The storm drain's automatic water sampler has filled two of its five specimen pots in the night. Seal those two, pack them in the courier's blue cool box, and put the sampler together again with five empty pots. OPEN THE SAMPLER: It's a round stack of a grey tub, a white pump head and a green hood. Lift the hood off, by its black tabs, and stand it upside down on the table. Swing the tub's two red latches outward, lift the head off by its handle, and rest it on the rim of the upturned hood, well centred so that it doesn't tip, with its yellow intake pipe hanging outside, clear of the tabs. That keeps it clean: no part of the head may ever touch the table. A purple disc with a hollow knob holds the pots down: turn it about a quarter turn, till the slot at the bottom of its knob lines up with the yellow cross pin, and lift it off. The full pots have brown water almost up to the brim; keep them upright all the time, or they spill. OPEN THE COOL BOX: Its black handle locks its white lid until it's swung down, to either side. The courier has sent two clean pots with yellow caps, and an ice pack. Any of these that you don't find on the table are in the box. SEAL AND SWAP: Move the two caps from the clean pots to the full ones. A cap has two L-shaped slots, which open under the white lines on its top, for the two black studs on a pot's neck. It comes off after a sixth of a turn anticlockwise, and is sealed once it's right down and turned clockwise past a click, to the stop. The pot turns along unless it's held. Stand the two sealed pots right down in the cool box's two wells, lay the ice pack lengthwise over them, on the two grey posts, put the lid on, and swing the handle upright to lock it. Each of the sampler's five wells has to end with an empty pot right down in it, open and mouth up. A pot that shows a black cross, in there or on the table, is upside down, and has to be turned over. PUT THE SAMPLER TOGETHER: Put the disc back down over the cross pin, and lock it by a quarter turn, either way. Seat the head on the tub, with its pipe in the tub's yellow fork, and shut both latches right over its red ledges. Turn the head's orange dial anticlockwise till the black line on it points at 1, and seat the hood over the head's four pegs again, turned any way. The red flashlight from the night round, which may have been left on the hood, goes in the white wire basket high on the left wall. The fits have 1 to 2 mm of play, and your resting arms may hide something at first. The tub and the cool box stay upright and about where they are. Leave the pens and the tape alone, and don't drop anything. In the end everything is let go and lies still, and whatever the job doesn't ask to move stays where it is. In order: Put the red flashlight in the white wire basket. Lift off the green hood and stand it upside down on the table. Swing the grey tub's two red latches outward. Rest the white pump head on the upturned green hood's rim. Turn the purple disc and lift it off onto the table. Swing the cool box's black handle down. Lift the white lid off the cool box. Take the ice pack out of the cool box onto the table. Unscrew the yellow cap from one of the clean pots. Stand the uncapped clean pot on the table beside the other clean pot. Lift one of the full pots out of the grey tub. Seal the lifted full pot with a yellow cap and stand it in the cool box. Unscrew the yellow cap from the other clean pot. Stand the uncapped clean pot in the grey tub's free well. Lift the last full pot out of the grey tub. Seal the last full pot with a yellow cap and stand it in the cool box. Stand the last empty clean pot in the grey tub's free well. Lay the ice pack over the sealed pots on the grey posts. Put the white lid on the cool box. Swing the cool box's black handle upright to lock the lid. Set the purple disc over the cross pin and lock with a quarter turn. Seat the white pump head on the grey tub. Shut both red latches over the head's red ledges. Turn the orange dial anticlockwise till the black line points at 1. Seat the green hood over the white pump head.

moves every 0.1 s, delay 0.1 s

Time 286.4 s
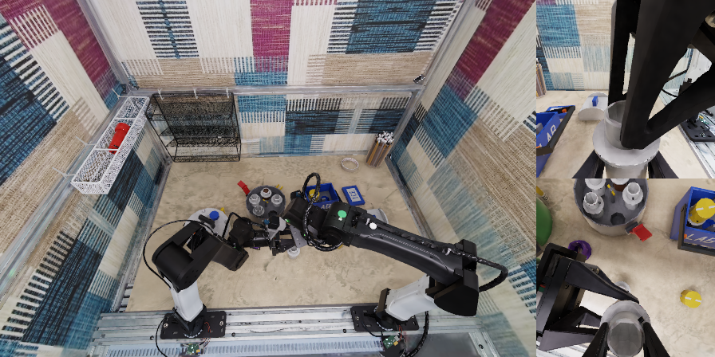C550 R524668336484587547594498535031 L526677335600496502502501400043

R498498501 L498500500500500500516
R498497501 L487501499500501500508
R498497501 L477502498
R493499509 L458498496500498501500
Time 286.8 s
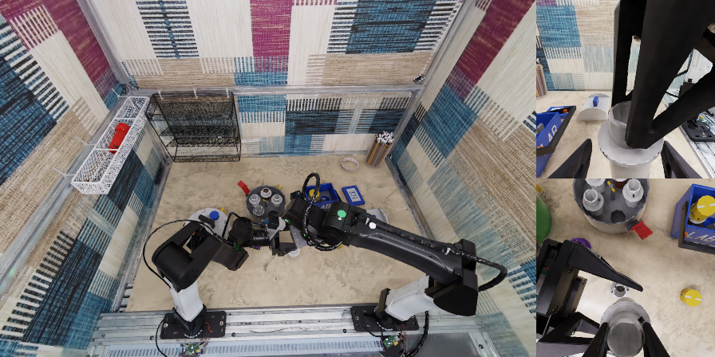C550 R524668336485588546594498535031 L525677336600495503503502400063

R487499518 L445491491499496501500
R473500539501499501490 L432478487500490502500
R463502555 L425475485499486503500
R455502566502498501490 L434489485496487505500
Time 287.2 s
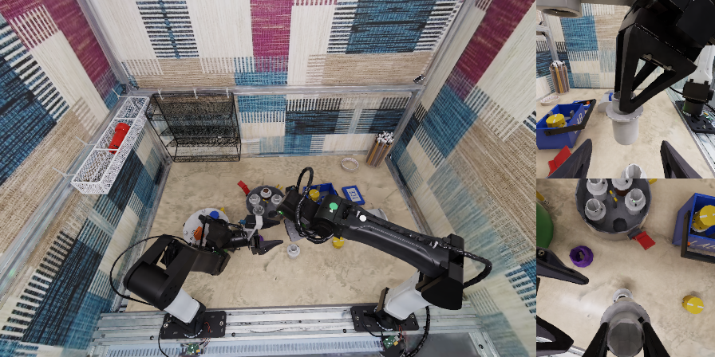C550 R520668343485588546594498534030 L506670337599494515515505401063

R452502568502497502490 L447508487492490506500
R462512565501495502490 L465526490487494506500
R473523562501495501490 L473530491486496505500
R488538548500495500490 L483523490489499503500
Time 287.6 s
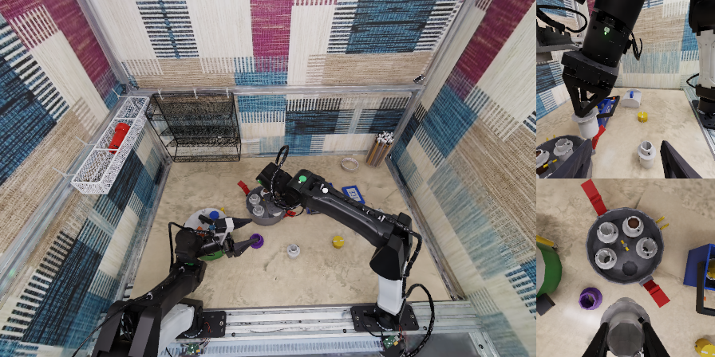C550 R505671366483587547594500534030 L487665335595496531531508405063

R493546539500495500490 L487517491492500502500
R494545522501496501490 L493515491494501502500
R493545512501496502490 L495514492495501501500
R492539506502497502490 L498512492495502501500
